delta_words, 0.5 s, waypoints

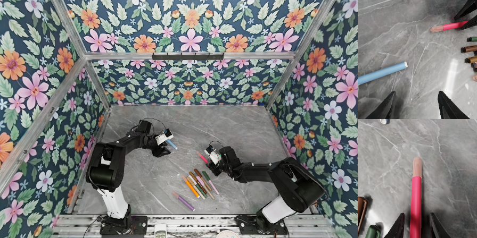R 167 882 408, -45 74 50, 75 1 66, 38. L -73 829 470, 69 71 16, 36 -14 -92, 56. Camera 903, -1 77 64, 100 1 0

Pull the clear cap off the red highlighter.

R left 9 up 5 away 11 tipaway 3 cw 1 tipleft 3 open 1 L left 1 up 2 away 2 ccw 1 open 1
